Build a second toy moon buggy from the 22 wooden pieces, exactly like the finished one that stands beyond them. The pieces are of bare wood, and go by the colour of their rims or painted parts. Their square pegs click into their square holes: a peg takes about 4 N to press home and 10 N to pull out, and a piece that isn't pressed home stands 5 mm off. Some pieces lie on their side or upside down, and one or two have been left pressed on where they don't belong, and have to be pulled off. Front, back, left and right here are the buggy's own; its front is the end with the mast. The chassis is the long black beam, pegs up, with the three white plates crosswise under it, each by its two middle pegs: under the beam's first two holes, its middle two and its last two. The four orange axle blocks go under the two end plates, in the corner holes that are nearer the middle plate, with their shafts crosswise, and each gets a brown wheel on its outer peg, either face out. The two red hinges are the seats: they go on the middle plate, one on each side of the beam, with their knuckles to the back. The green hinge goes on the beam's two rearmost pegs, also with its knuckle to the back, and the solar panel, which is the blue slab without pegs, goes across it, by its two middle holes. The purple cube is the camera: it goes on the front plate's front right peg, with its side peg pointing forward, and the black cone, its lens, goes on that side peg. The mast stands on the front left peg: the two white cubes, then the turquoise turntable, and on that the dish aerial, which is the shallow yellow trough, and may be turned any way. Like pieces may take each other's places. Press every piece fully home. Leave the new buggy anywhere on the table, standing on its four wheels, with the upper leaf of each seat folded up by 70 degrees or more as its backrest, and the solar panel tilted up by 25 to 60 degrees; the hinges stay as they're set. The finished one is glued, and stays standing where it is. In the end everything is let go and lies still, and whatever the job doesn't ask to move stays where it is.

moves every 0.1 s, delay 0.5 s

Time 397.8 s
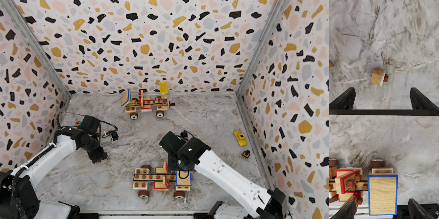C550 R511682329501596529600499499077 L415699354507597524548517414077

hold
hold
R501505502
R501510504
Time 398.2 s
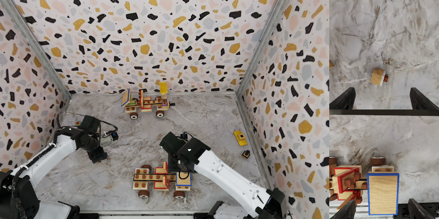C550 R510684328500597526600500499077 L415699354507597524548517414077

R501517506
R500521508
R498521509
R497519509
R496515509
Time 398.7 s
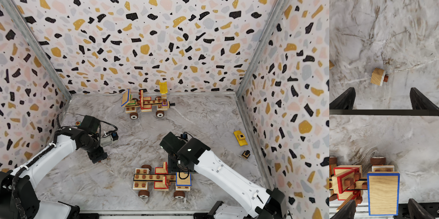C550 R511685328501597525600500498077 L415699354507597524548517414077

R496513508
R497510506
R497508505
R497505504
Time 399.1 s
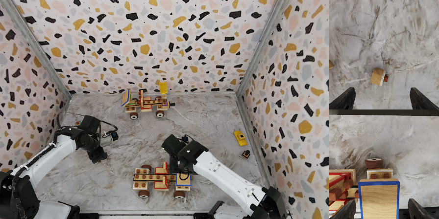C550 R512693329502597525600499498077 L415699354507597524548517414077

R498503503
R498501502
hold
R499501501499500499494
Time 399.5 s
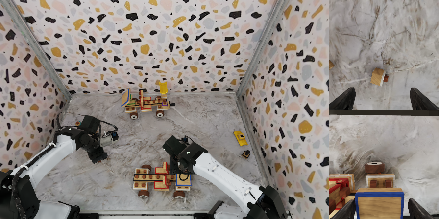C550 R512696331500597526600500498077 L415699354507597524548517414077

R499501501499500499494
R499501501
hold
R499498501
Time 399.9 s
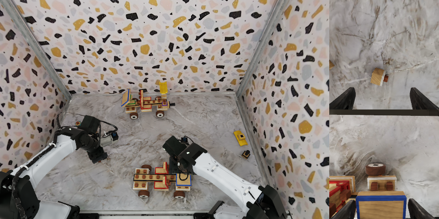C550 R511697331500596526600501498077 L415699354507597524548517414077

R499498501
R499498500501500500460
R499498500501500500460
R500498501501500500460
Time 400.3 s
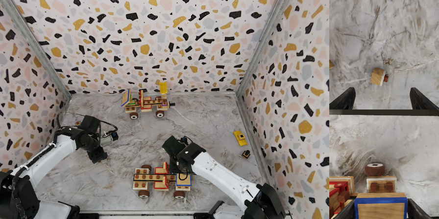C550 R511698331501597525600500498071 L415699354507597524548517414077

R500498501501500500460
R500498501501500500460
hold
R500498501
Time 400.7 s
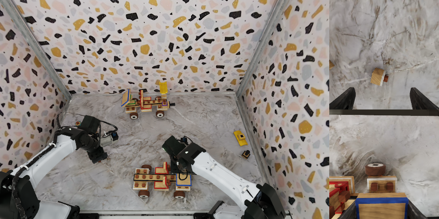C550 R511698331501597525600500498063 L415699354507597524548517414077

R501498501
R501498501
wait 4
R501498501501500504490
R501497501501500509490
R501495500501500518490
R501496500501500525490
R498497501501499529490
R493497502502497532490
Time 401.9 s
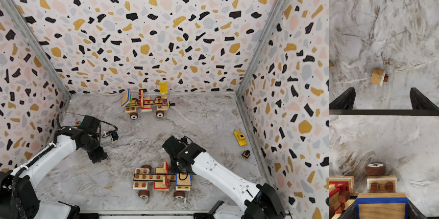C550 R511697331501597525600500498063 L415699354507597524548517414077

R488497504502496531490
R486496504503495531490
R484495505503494528490
R484495504504494527490
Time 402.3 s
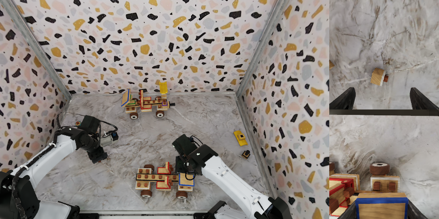C550 R516695330485595526598517495063 L415699354507597524548517414077

R485496504504494524490
R487496504503495522490
R487497504503495519490
R488497503503495517490
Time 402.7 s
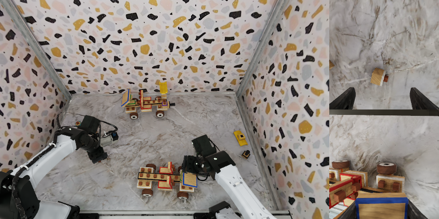C550 R518695330463589527591541493063 L415699354507597524548517414077

R489498503503495515490
R490498502503496513490
R490498502502496510490
R490498502502496509490
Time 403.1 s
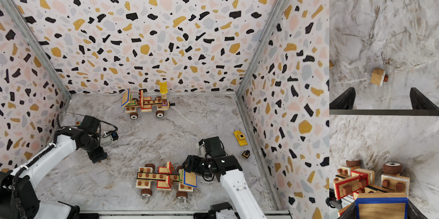C550 R517694331448581528583555494063 L415699354507597524548517414077

R490498501502497508490
R490498501501497508490
R491498501501497507490
R493498500501498505490
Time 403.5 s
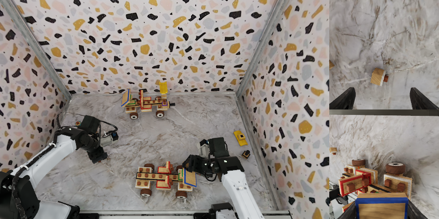C550 R517694331443577528579561496063 L415699354507597524548517414077

R495499500500498504490
R497499500
R498499500
hold
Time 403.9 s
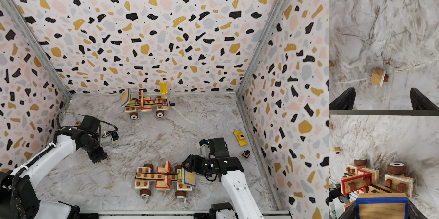C550 R516694331439574528577564497063 L415699354507597524548517414077

hold
hold
R500499499500500500523 L498496509499497500464
R500499499500500500523 L495491517499494500464
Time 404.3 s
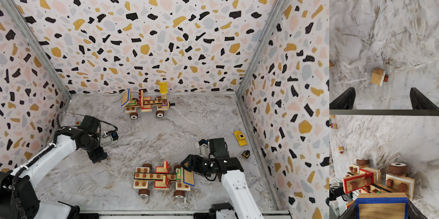C550 R515694332437572528575566498063 L415699354507597524548517414077

R500499499500500500520 L489484535497487499481
R502502499 L483479548496482499500
R509493496 L473480559493477499500
R515484494 L465483561491473499500
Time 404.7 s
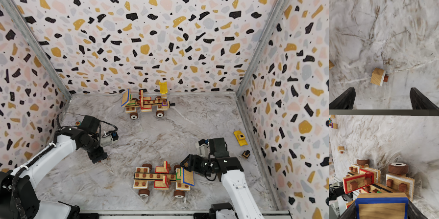C550 R515694332437572528575566498064 L415699354507597524548517414061

R524467498499503495500 L457491555489471498500
R527453502499504494500 L453499547487471498500
R544467518495511487500 L455508532486474498500
R559490531490518480500 L460513523486477498500
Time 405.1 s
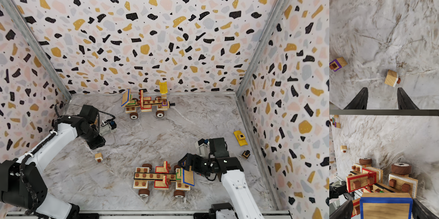C550 R514693332435571528574568500084 L411692370505597524561516422042

R575512535486524475500 L468517510486481499500
R584519535485526472500 L474517504487484499500
R592517530486527470475 L483522497487489499500
R597515527487526470475 L489526494486493499500
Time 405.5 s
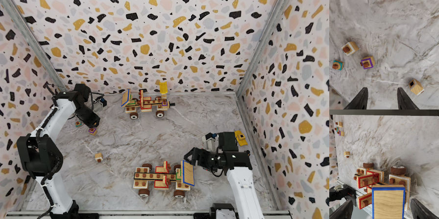C550 R523679336440571536576565498084 L396688392501598519582510443042

R599518519486526471487 L494528492488496500500
R600520513485525471500 L497527492490497500500
R592521506486522474500 L498518492493498500500
R585521502487520476500 L498514493494498500500
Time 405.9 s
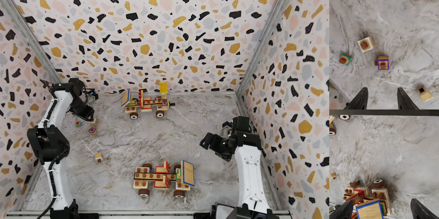C550 R545682350466586538583547470072 L387692398500599511590504457042

R570523498489516480500 L498511494495499500500
R558525497490513482500 L498511494495499500500
R539533497493509486500 L498511494495499500500
R525541496495506490500 L498511494495499500500
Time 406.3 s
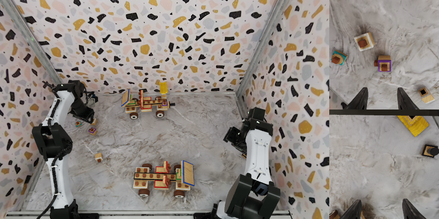C550 R573688357495595531581522445060 L386698398501600504591501459042

R515542493495504493500 L498511495496499500500
R512535494495504495500 L498508496497499501500
R512520497497503494500 L499504497
R511511497497503494500
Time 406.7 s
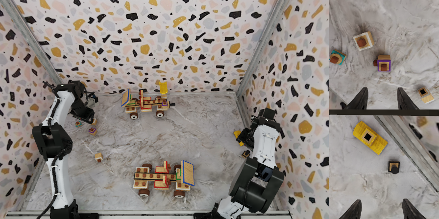C550 R590696358512597523575507434060 L386698398501600504591501459042

R510507495497503495500
R508507492495503496500
R507507491495503497500
R506508490494503497500
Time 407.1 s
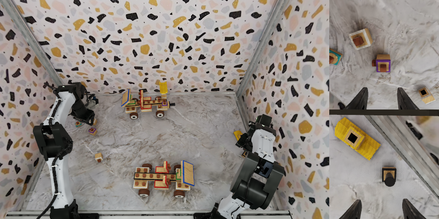C550 R591707357513597522574505433060 L386701397501600500592499460042

R505507490495503498500
R503506492496502498500
R502503495497502499500
R501501498
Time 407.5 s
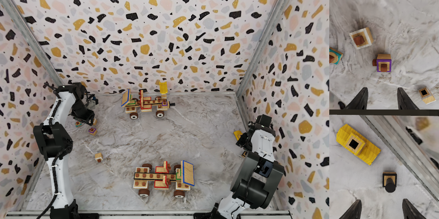C550 R592706358515596524574505433060 L386701397500600500592500460042

hold
hold
R498498501
R499498501
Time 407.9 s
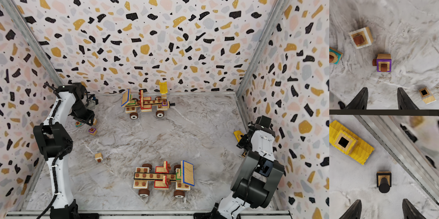C550 R593708356518596519573500432060 L385701396500600500592500460042

R499498501
R500498502
R500497502
R500497502
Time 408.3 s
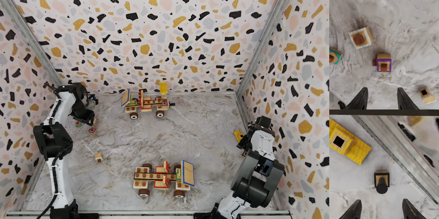C550 R593709356518597518573499431060 L385701396500600500592500460042

R502505504501499500500 L500507501
R505512506502498500500 L500515501500500499500
R506522508502497500500 L500523501
R507530509502497500500 L500525504
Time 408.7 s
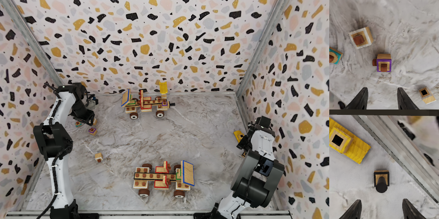C550 R593709355518597517572499431060 L385701396500600500592500460042

R505532506501497500500 L501521506504500499500
R504529505 L501516508505500499500
R503521505502498500500 L500507510506500499500
R503516504502498500500 L501502509506500499500
R501511502 L501497508505500499500
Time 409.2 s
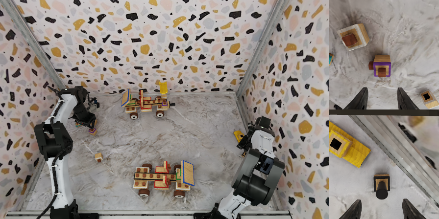C550 R595713357518597518573499431060 L386710394500600495592498460042

R499509500 L501495506504500499500
R497508499501498501487 L501492505504500499487
R497508498500498501487 L501492504503500499487
R497507497500498501494 L501492503503500499493
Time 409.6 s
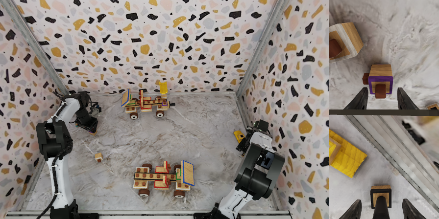C550 R596720358518597518573499432060 L386716395500600496592498460042

R497505498 L501491503
R498503499 L501491503
L501492502
R500500500500500500492 L501492502502500499490
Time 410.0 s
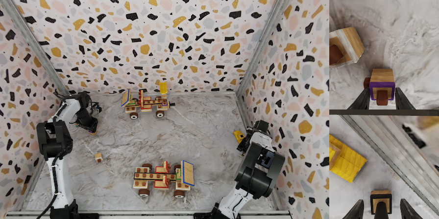C550 R597721359519596519573499432047 L385717396500600497592499460031

R500500500500500500492 L501495501501500500490
R500500500500500500495 L500498500500500500491
hold
hold
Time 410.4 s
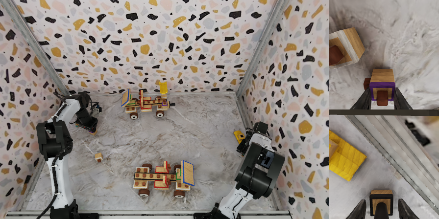C550 R596722358518597519574500433047 L386716396501600498592499460031

hold
R500500500500500500460
R500500500500500500460
R500500500500500500471
